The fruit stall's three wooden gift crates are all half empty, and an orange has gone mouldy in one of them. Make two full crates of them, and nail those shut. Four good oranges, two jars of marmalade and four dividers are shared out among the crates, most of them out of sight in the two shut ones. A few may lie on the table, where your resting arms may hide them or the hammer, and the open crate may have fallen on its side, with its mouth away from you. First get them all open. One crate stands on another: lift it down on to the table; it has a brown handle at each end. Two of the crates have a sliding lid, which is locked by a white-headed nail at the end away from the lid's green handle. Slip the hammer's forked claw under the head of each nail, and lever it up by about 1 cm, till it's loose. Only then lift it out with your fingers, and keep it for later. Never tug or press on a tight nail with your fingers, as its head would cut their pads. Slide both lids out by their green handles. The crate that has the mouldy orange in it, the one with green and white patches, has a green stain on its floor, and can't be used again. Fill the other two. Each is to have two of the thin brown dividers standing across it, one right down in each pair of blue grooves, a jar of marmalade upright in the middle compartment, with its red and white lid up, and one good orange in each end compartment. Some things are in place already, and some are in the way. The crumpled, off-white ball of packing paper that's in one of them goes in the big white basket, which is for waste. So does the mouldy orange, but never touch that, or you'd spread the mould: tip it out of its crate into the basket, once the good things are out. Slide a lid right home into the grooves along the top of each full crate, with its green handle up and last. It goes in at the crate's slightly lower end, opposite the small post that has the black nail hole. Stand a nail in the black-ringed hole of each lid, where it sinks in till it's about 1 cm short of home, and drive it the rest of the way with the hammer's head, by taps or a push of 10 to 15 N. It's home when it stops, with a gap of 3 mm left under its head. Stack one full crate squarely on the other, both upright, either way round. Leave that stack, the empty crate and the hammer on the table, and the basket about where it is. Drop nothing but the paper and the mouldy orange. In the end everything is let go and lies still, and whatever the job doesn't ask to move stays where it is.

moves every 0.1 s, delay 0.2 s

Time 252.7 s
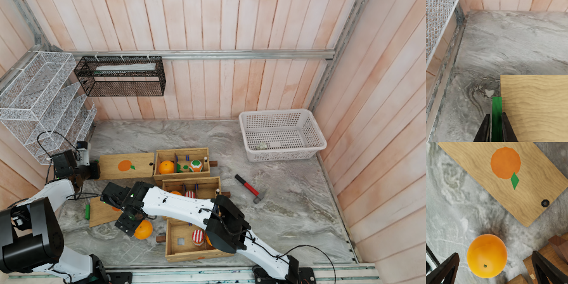C551 R432701325469594517547499588085 L379695381492562578600501509011

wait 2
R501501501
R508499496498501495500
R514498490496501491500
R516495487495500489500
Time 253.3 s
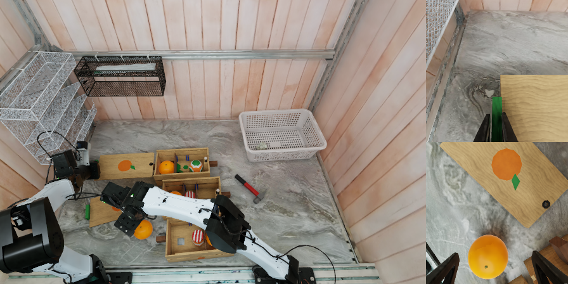C551 R432700325469594517547499588085 L379695381492562578600501509011

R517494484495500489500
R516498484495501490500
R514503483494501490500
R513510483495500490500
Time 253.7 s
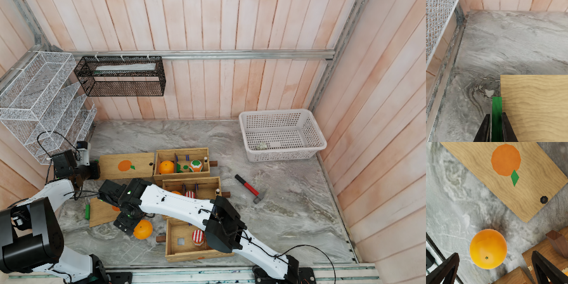C551 R434697324475596515548499588085 L379695381492562578600501509011

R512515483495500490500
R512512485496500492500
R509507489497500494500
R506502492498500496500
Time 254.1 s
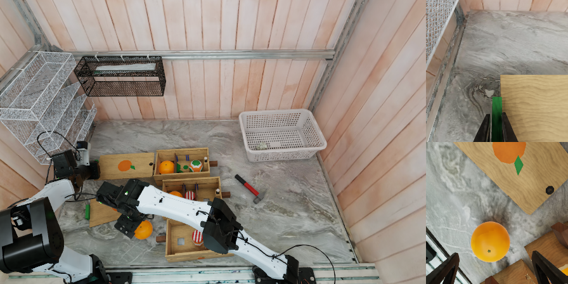C551 R436700321481598511548499588085 L379695381492562578600501509011

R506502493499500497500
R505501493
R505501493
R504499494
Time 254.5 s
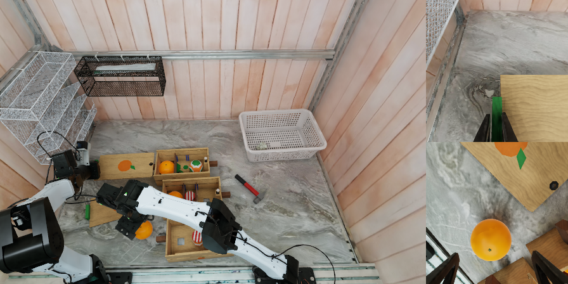C551 R436701321483598510548499588085 L379695381492562578600501509011

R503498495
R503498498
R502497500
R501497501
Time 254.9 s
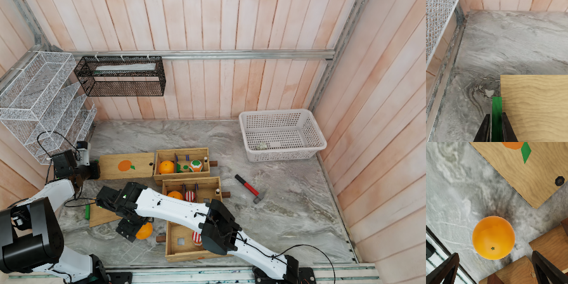C551 R437702319484598510548499588085 L379695381492562578600501509011

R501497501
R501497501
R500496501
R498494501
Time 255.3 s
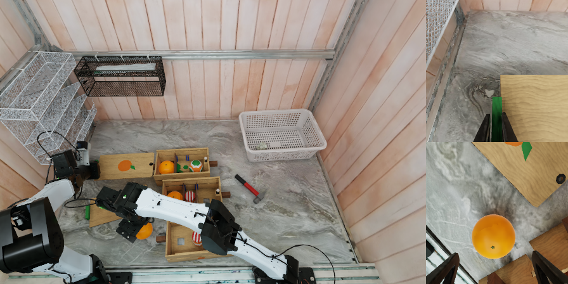C551 R438703319486599509548499588085 L379695381492562578600501509011

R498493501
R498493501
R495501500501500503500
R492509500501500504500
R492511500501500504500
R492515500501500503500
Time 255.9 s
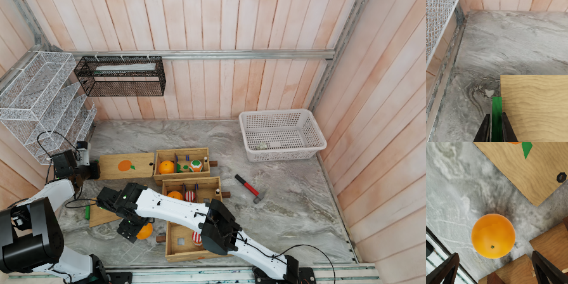C551 R438703319485598510548499588085 L379695381492562578600501509011

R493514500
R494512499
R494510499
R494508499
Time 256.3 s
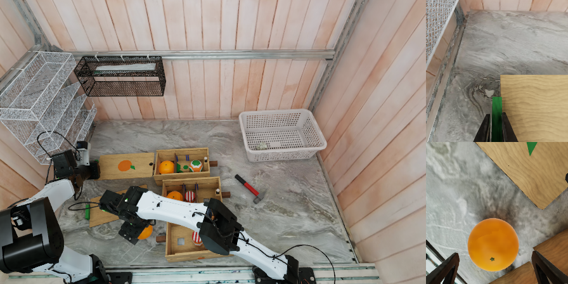C551 R438708319485598510548499588085 L379695381492562578600501509011

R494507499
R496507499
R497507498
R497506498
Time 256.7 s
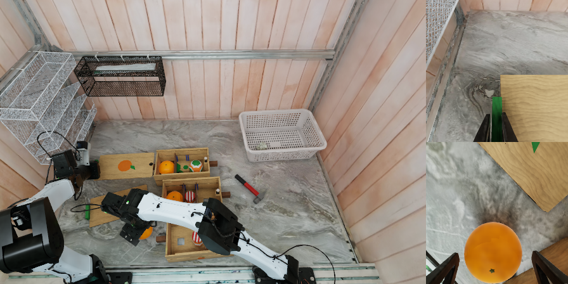C551 R437711319484598510548499588085 L379695381492562578600501509011

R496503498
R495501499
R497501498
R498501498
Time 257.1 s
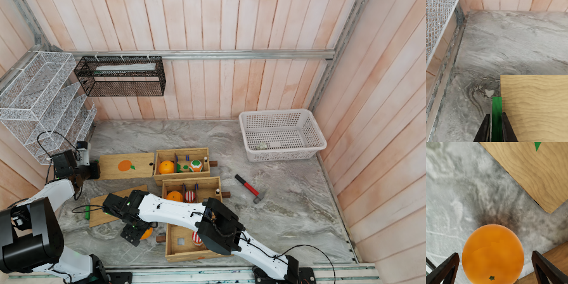C551 R437712319483598510548499588085 L379695381492562578600501509011

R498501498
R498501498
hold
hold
